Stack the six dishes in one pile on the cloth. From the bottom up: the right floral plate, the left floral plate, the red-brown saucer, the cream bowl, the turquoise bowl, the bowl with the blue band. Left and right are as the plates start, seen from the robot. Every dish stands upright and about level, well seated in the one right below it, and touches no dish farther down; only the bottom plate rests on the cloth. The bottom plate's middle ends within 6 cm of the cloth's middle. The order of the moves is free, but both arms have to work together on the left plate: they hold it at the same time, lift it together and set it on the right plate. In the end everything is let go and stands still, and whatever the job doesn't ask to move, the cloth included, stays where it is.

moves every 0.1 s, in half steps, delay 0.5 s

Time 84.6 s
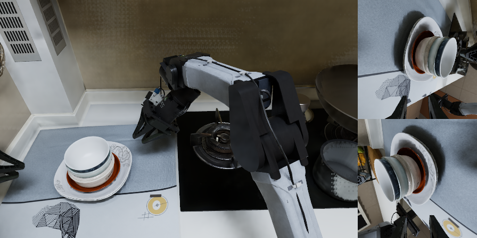C541 R470616363430568478565574518030 L406614338564566539562426524030

done
